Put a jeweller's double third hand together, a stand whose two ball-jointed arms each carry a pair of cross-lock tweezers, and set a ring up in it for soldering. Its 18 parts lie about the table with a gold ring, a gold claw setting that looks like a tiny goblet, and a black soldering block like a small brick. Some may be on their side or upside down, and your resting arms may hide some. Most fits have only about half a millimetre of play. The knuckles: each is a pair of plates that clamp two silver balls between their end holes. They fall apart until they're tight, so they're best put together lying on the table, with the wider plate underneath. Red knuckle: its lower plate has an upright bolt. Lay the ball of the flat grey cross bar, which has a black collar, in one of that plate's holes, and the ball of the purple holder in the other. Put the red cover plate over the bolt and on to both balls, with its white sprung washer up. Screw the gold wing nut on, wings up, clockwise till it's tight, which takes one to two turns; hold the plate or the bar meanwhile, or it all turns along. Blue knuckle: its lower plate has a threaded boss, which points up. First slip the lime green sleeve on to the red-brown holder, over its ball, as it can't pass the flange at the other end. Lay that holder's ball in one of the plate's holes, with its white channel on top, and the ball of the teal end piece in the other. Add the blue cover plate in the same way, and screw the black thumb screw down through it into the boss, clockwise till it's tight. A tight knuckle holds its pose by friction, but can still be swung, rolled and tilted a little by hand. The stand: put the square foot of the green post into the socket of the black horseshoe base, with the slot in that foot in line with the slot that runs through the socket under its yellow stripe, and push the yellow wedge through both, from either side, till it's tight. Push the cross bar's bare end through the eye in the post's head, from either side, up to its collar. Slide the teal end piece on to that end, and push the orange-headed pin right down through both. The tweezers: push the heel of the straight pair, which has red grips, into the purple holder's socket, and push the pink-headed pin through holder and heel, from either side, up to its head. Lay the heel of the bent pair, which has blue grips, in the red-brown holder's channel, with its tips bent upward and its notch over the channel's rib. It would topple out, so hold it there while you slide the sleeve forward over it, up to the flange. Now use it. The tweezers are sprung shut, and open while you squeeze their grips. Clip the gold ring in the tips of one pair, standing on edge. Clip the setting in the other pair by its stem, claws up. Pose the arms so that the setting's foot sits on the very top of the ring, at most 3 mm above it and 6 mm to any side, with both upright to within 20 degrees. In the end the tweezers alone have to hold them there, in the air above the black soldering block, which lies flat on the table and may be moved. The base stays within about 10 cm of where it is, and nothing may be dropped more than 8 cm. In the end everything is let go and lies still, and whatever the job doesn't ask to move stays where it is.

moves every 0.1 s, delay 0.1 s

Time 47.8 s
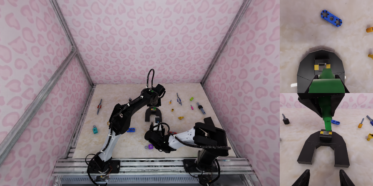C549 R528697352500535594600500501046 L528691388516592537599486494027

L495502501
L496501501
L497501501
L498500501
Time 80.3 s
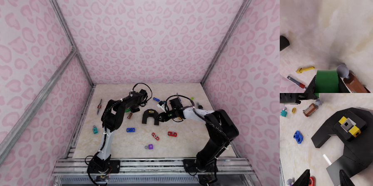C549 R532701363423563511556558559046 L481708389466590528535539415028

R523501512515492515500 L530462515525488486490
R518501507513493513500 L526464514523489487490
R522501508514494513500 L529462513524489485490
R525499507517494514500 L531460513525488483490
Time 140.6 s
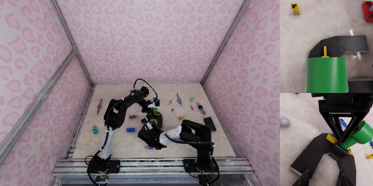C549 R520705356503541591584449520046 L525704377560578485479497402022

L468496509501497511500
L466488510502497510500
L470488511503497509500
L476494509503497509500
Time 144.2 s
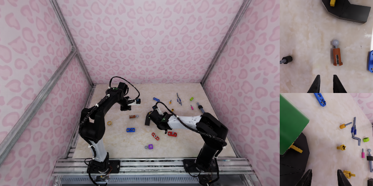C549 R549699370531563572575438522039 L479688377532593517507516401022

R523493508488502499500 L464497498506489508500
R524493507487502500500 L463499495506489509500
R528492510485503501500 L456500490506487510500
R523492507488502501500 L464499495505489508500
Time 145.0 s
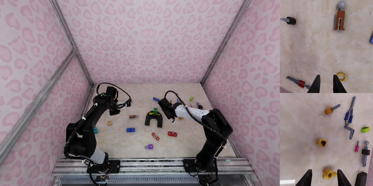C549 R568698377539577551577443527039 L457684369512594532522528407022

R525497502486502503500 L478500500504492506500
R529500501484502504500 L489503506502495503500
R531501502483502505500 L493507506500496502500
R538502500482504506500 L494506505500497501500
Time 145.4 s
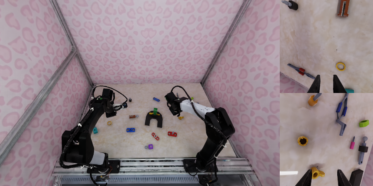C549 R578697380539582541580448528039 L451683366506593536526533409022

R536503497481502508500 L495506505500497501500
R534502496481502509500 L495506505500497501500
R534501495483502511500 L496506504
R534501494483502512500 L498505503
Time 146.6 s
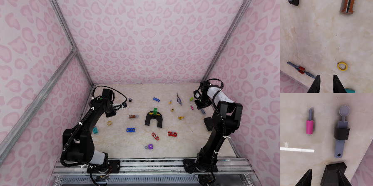C549 R623697383518598505596481521039 L450684368503593536528534410022

R507506497495498512500
R503507499496498511500
R502507504497498510500
R502507503498499509500
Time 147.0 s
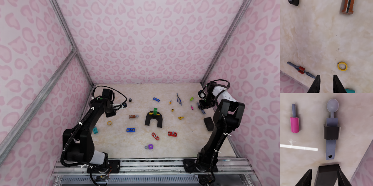C549 R629700383510599502597489520039 L450684368503593536528534410022

R502505500498500508500
R500503500498500508500
R499503500498500507500
R499503500498500507500
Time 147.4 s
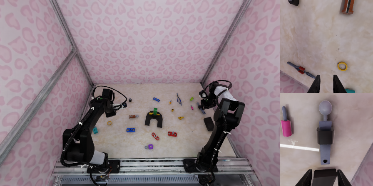C549 R633702385507600502598493519039 L450684368503593536528534410022

R499504499498500507500
R498503499498500507500
R496501498498499506500
R494500497498499506500
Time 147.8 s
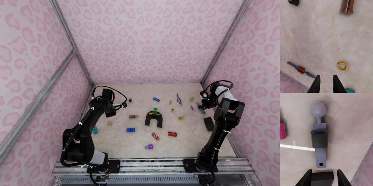C549 R635703386505600502598494518039 L450684368503593536528534410022

R493499497498499506500
R493499497498499505500
R493500497498499505500
R493500496498500505500
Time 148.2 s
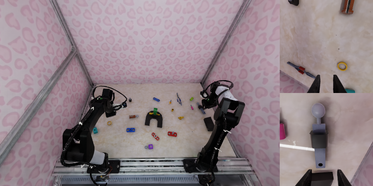C549 R635703386505600502598495519039 L450684368503593536528534410022

R494500497499500505500
R496500497499500503500
R497500499
R499500500
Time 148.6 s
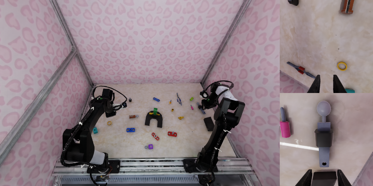C549 R633703385501600500598499519039 L450684368503593536528533410022

R499500501
hold
R499509501
R499516501
R499521501
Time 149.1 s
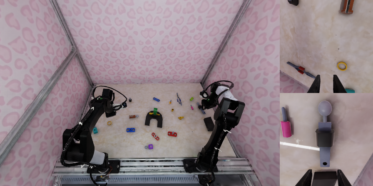C549 R633703385500600500598500519039 L450684368503593536528533410022

R499523500
R500521500
R500517501
R500515501
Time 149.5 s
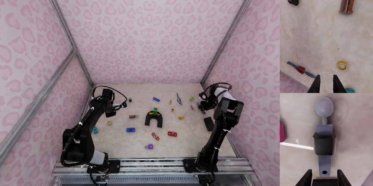C549 R633708385500600500598500519039 L450684368503593536528533410022

R500515500
R500516499
R499513499
R499511499
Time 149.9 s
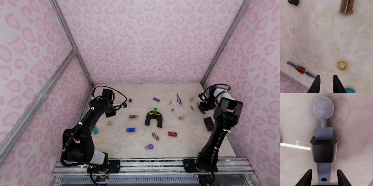C549 R633711385500600500598500519039 L450684368503593536528533410022

R500510499
R499509498
R499508498
R499507498
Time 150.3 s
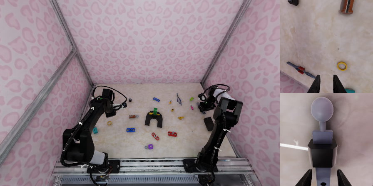C549 R633713386500600501598499519039 L450684368503593536528533410022

R499507498
R499506497
R499506497
R499505498
R500502499
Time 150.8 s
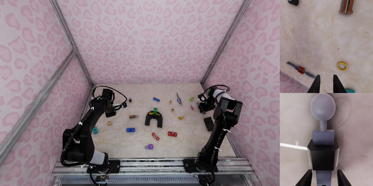C549 R633714385500600500598500519039 L450684368503593536528533410022

hold
hold
R500500500500500500462
R500500500500500500462
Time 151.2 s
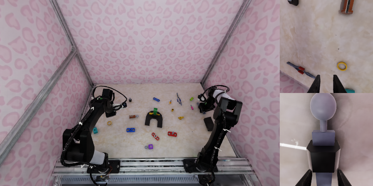C549 R633714385500600500598500519029 L450684368503593536528533410022

R500500500500500500482
R500500500500500500482
R500500500500500500482
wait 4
R496484500
R493468500500501500490
R478464501500504500490
R466463504501506499490
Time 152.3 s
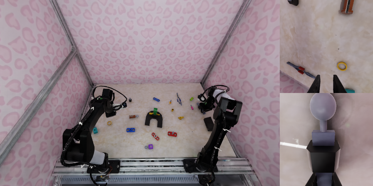C549 R632713385500600499598501519020 L450684368503593536528533410022

R457465503502508499490
R470468502503507499490
R472471499504510499490
R470474496503511499490
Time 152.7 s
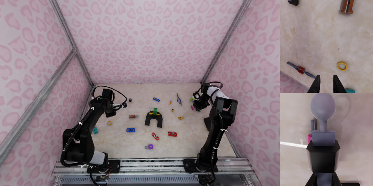C549 R619708386499600498599501516020 L450684368503593536528533410022

R462476494503512499490
R469478497503509499490
R468478496503509499490
R469479494503511499490
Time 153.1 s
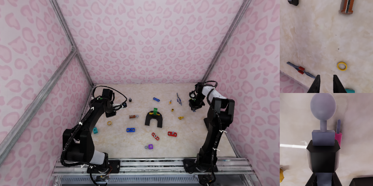C549 R608705385500600497600500508020 L450684368503593536528533410022

R463479490503513499490
R471479493503510499490
R470479492504510499490
R470480490504511500490
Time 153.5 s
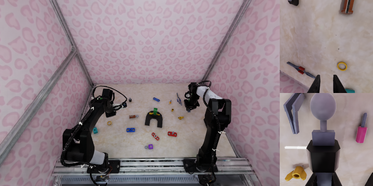C549 R597704383500600497600500501020 L450684368503593536528533410022

R464481487504513500490
R472481492505510500490
R471482491505510500490
R471483488505512500490
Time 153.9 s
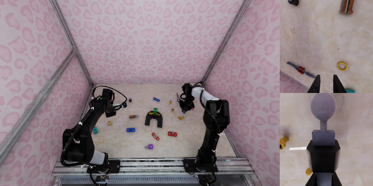C549 R587702379500600496600499493020 L450684368503593536528533410022

R466483484505513500490
R473483489505510500490
R473484488505511500490
R473485486505513500490
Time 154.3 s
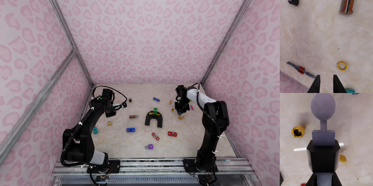C549 R577702374501600496599499485020 L450684368503593536528533410022

R469486479505514500490
R475485486505510501490
R476485485506511501490
R476487483506513501490
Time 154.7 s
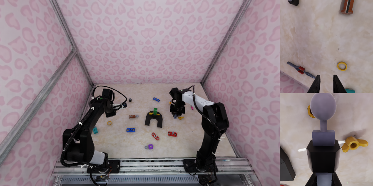C549 R567701367501600495597498477020 L450684368503593536528533410022

R472488476505514500490
R477487484505510501490
R479488484505512501490
R480490480505514501490
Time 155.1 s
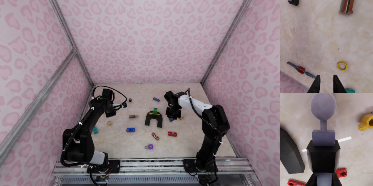C549 R558701359501600495595498469020 L450684368503593536528533410022

R476490472505515501490
R480489479505511501490
R482489480505512501490
R483492477505514502490
